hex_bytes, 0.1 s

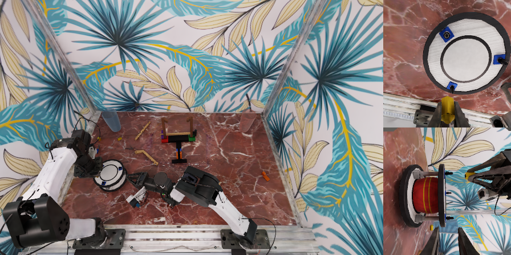R -279 819 348, -96 0 27, 0 -100 0, 26. L -407 761 336, -1 100 3, 96 0 28, 15. Camera 911, 2 78 63, 100 -2 0

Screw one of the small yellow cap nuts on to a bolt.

800800800800800800B888008118227FB8057C2FFF
